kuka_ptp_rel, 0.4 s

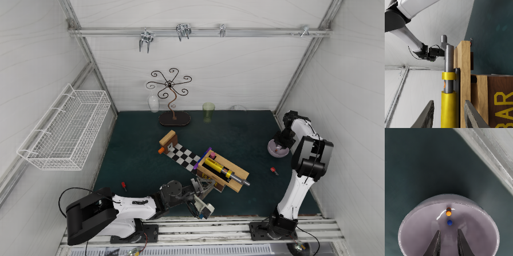R joints -18 121 100 -62 3 26, 411 -458 68, 9 -9 -99, -71 -70 0, 20. L joints -62 73 16 53 6 86, 149 -30 174, 36 -93 -9, -10 6 -99, 37. Camera -135 66 887, 64 -2 -76, -2 -100 1

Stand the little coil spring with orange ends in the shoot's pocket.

R: PTP_REL {A1 -0.17, A2 0.54, A3 -1.31, A4 2.05, A5 -0.05, A6 -0.18}
R: GRIP(20.4)
L: GRIP(37.2)
